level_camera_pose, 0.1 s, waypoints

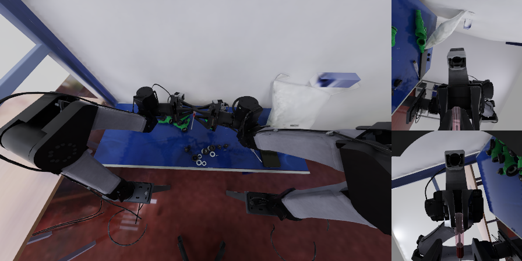R -1 372 262, -95 9 31, -1 96 -29, 38. L -18 383 292, 100 3 3, 3 -97 23, 10. Camera 562, -1 90 44, 100 2 0
R500593315405509531499596471038 L496596323600503503503403523010

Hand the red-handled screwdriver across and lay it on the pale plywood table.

R508593313406516531508596474039 L482596322598505517500404530000
